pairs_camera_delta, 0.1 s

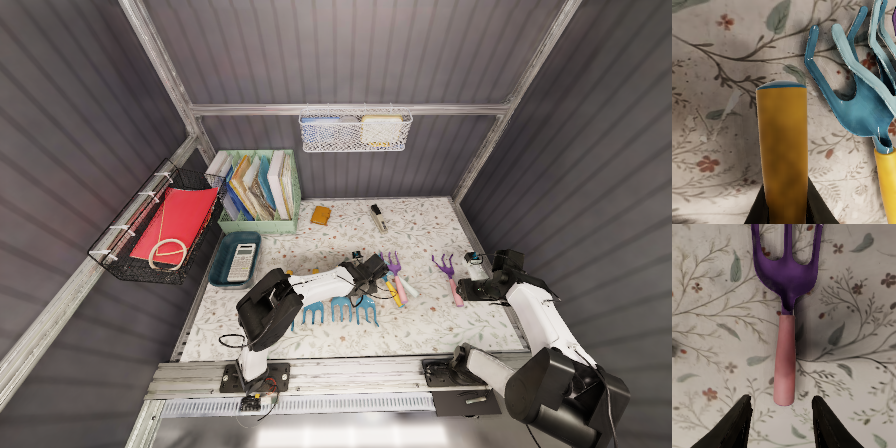R 446 228 730, 0 34 94, 100 -2 1, 43. L 102 231 796, 21 31 93, 97 -18 -16, 21. Camera 796, -1 -63 -78

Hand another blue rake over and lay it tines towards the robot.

R: position x=-1 y=+1 z=+1 rotation rx=-0.2 ry=-0.3 rz=+0.2 grip=-1 | L: position x=+1 y=-1 z=+0 rotation rx=+0.1 ry=+0.1 rz=+0.1 grip=-17
